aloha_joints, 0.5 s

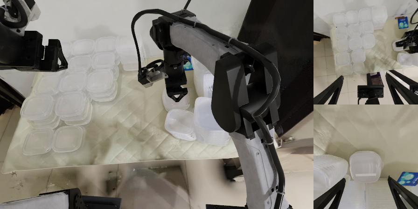R joints 29 134 121 -78 3 -71, 400 -18 84, 2 -4 -100, 98 18 1, 92. L joints 12 77 98 -84 5 11, 275 277 316, 47 1 -88, 0 -100 -1, 92. Camera -8 -8 597, 55 8 -83, 7 -100 -5
[0.218, 1.350, 1.719, -1.469, 0.094, 0.201, 1.00, 0.510, 2.334, 2.117, -1.363, 0.061, -1.237, 1.00]

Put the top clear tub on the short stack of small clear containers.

[0.218, 1.350, 1.719, -1.469, 0.094, 0.201, 1.00, 0.504, 2.371, 2.065, -1.310, 0.054, -1.217, 1.00]
